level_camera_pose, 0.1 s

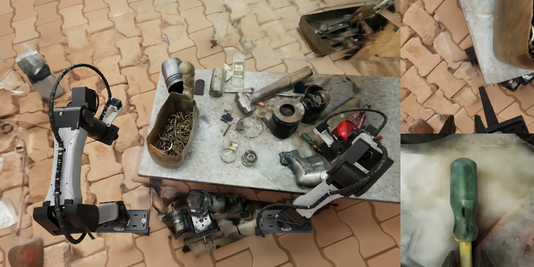R 510 945 416, -27 88 40, 83 0 56, 24. L -310 742 377, 10 96 28, 91 2 -41, 20. Camera 951, 0 89 46, 100 0 0
R628736354473588540583500556024 L423686344510596528591502459020

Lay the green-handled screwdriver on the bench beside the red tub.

R628731354474588539583500556025
